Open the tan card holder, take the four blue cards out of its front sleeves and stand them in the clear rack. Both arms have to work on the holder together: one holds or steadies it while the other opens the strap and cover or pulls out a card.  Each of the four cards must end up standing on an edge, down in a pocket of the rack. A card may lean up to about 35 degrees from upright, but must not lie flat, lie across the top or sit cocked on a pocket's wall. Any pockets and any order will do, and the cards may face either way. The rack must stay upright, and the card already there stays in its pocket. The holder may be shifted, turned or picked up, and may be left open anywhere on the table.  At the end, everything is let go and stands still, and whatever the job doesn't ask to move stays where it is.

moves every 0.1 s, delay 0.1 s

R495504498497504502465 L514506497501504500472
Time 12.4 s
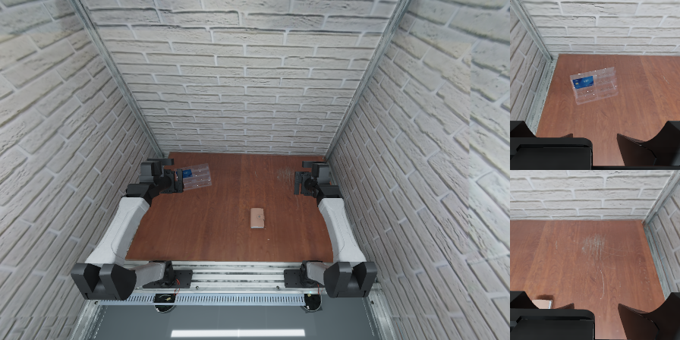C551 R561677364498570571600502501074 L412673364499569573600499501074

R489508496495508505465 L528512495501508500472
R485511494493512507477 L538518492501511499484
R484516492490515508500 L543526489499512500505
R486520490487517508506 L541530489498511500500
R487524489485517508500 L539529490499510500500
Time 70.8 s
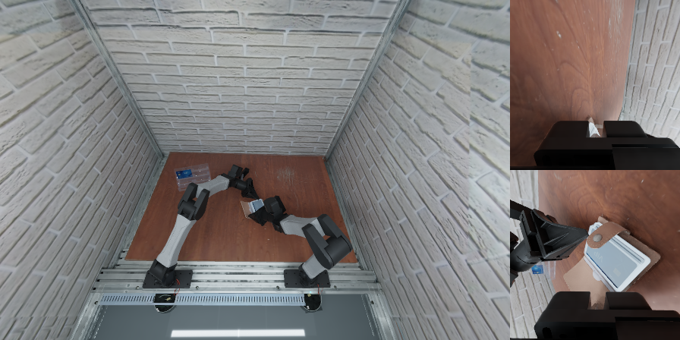C551 R496720351451568555546574450000 L511723378588547489547412497000

R508522495495514496500 L498514494498499506500
R509522494495513497500 L498514494498499506500
R510521495495510497500 L498514494498499506500
R510520494495507497500 L498514494498499506500
R511520494495505497500 L498514494498499506500
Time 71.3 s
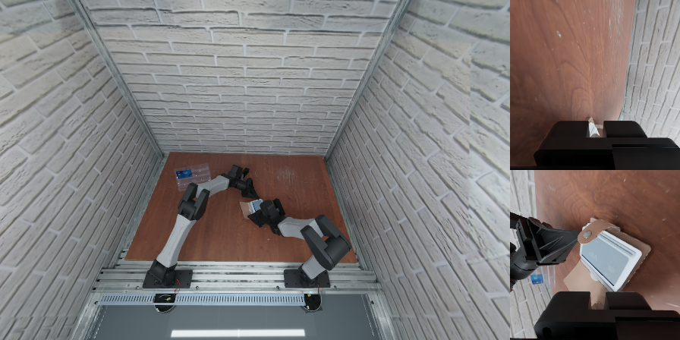C551 R496721351457569559541573445000 L511723378588547489547412497000

R510520494496504497500 L498514494498499506500
R510520493496504497500 L498514494498499506500
R510520493496503497500 L498514494498499506500
R508517494496503498500 L497514494498499506500
R505513496497501498500 L497514495498499506500
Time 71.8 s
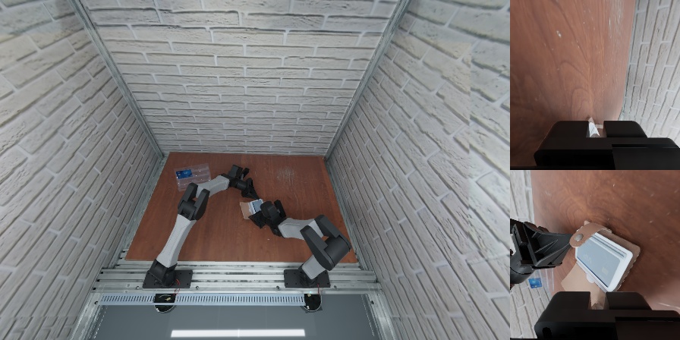C551 R497724350460570559540571443000 L511723378588547489547412497000

R504510497 L497514495498499506500
R503507498 L498514495499499506500
R502505498 L498514495499499506500
R502503499 L498514495499499506500
R502502499 L498514495499499506500
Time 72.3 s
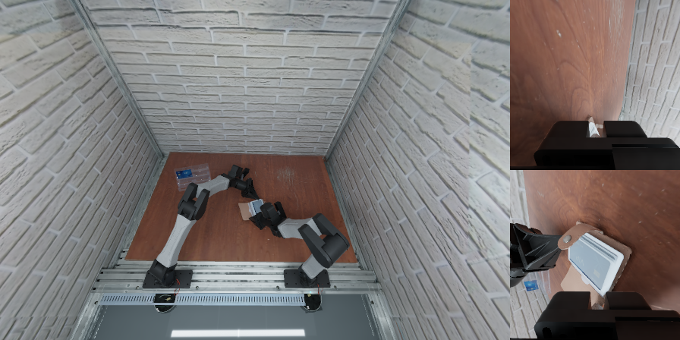C551 R498726350460571558540570441000 L511723378588547489547412498000

R502502499 L498514495499499506500
L498514495499499506500
L498514495499499506500
L497514495499499506500
R497495500501499501500 L498514495499499506500
R493489501503498502500 L498514495499499506500
R489489501503498502500 L498514495499499506500
R485488503503497502500 L498514495499499506500
R482490503502496502500 L497514495499499506500
R480490503502496502500 L498514495499499506500
R481495504501496502500 L498514495499499506500
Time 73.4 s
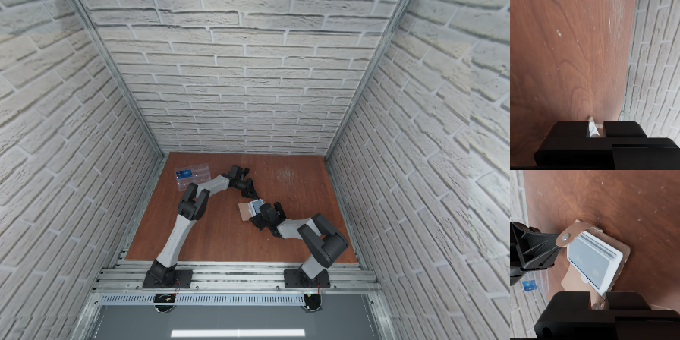C551 R497727349461572558542570442000 L511723378588547488547412498000

R483499504500496501500 L497514495499499506500
R485501504499497501500 L497514495499499506500
R486500505499497501500 L497514496499499506500
R488500504 L497514496499499506500
R489499502 L496514496498499506500
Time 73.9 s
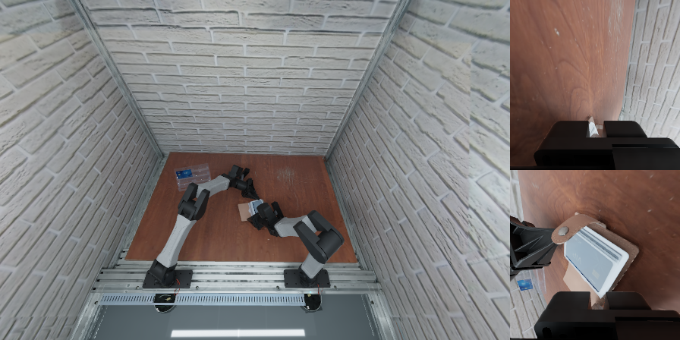C551 R495728350460573556543569442000 L511723377588547488547412497000

R491500501 L496514496498498506500
R491499501 L496514496498498506500
R493493501501498502500 L496514496498498506500
R494486501503499503500 L496514496498498506500
R496480501504499504500 L496514496498498506500
R497474501505499505500 L496514496498498506500
R502470502505492506500 L496514496498498506500
R505469504505485506500 L496514496498498506500
R510472505505478506500 L496514496498498506500
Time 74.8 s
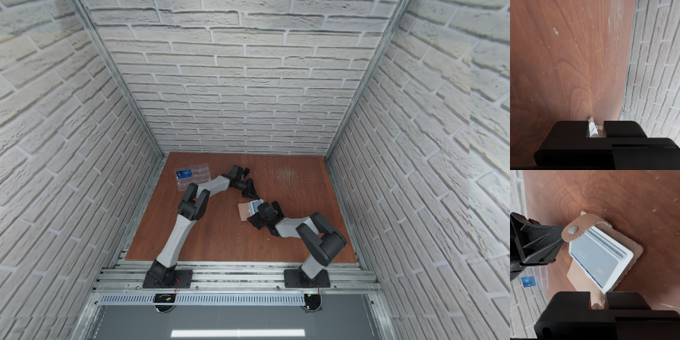C551 R496724350457571556544571445000 L511724377588547488547412497000

R511475503504474505500 L496514496498498506500
R508475502505470506500 L496514496498498506500
R505472504506468507500 L496514496498498506500
R506473507507472507500 L496514496498498506500
R509480506506476506500 L496514496498498506500
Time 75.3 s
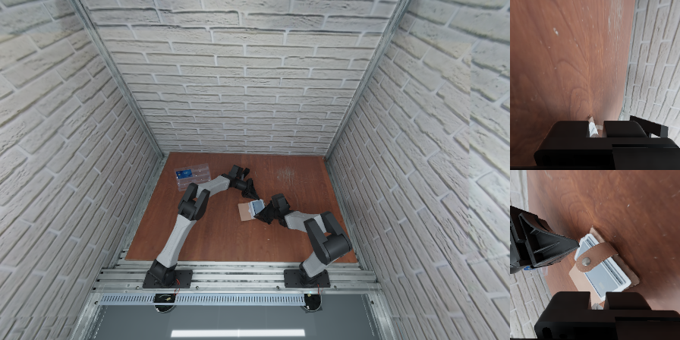C551 R505721353442569544554572458000 L511724377588547488547412497000

R512489504504482505500 L496514496498498506500
R513493504502487504500 L496514496498498506500
R510492507503491504500 L496514496498498506500
R507490510504494504500 L496514496498498506500
R504488512505495504500 L496514496498498506500
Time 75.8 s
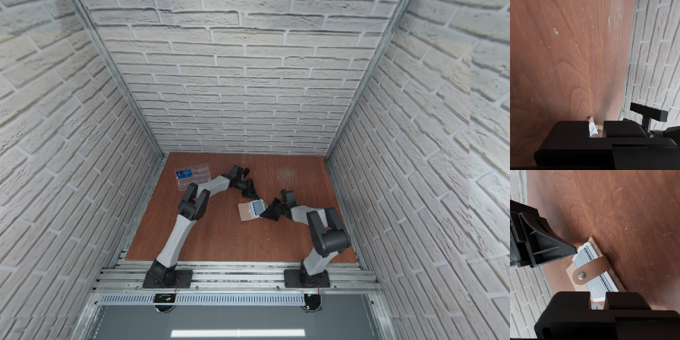C551 R512723352437569535558573463000 L511724377588547488547412497000

R503488514505496504500 L496514496498498506500
R503488515505497503500 L496514496498498506500
R503488515505497503500 L496514496498498506500
R504489515505498503500 L496514496498498506500
R505489516506498503500 L496514496498498506500
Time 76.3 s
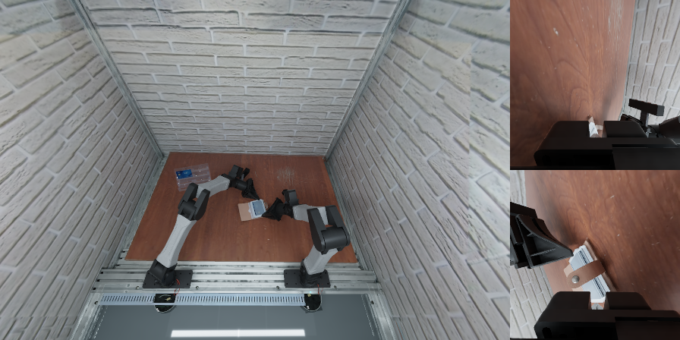C551 R514724352435568533558573464000 L511724377588547488547412497000

R503489517506499502500 L496514496498498506500
R501488517506499502500 L496514496498499506500
R500488517506499501500 L496514496498498506500
R500488517506500501500 L496514496498498506500
R500487517506500501500 L496514496498498506500
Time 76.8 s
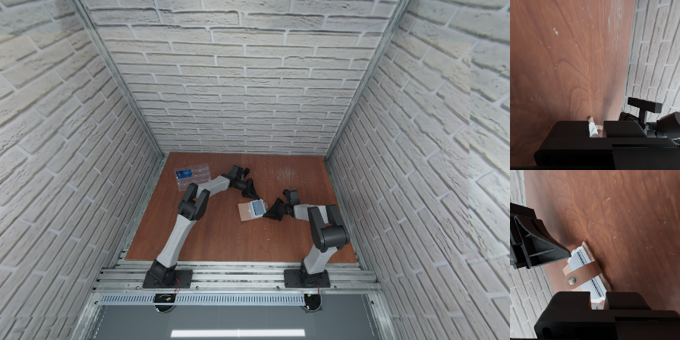C551 R515724352434568532558573464000 L511724377588547488547412497000

R500487517506500502500 L496514496498498506500
R499487516506500502500 L496514496498498506500
R499489516507501502500 L496514496498499506500
R499490515507501501500 L496514496498499506500
R499491515507501501500 L496514496498499506500
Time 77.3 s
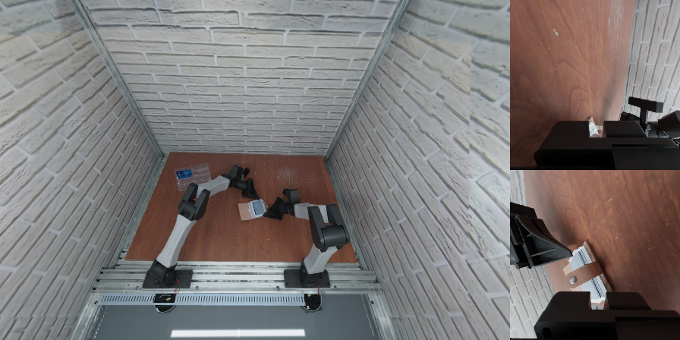C551 R515724352433568531558573464000 L511724378588547489547412497000

R499491515507501501500 L495514496498499506500
R499492514507501501500 L496514496498499506500
R500492514507501500500 L496514495498499506500
R500493514507501500500 L496513495498499506500
R499493514507501500500 L495514495498499506500
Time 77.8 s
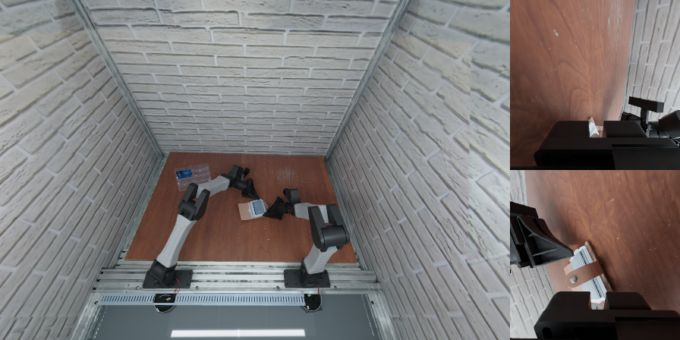C551 R515723353432567531557574464000 L511724378588547489547412497000

R499493513506501500500 L495514495498499506500
R500493513506501500500 L495514495498499506500
R500494513507501500500 L495514495498499506500
R500494513507502500500 L495513495498499506500
R500494513507502499500 L495513495497499506500
R500495513507502499500 L495514495497499506500
R500495513506502499500 L495513495497499506500
R499494512506501500500 L496513495498499506500
R499494512506501500500 L495513495498499506500
R499494512506501500500 L495514495497499506500
R499494512506501500500 L496513495497499506500
R499494512506501500500 L495514495497499506500
R499494512506501500500 L495513495497499506500
R501498512505502500500 L496513495498499506500
R502501511504502499500 L496513495498499506500
R505504511503503499500 L495513495497499506500
R507507511502504499500 L495513495497499506500
R510508512501505499500 L495513495497499506500
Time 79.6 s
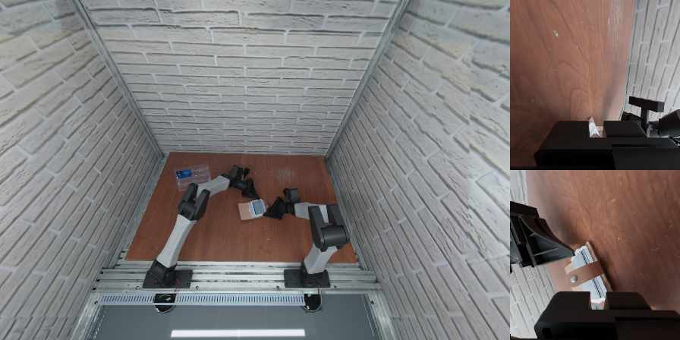C551 R515723353431566530556575464000 L511724378588547489547412497000

R513510513501506497500 L496513495497499506500
R516510514501508496500 L495513495498499506500
R518509515502508496500 L495514495498499506500
R515508514502507496500 L495514495498499506500
R515507514502507496500 L495514494497499506500
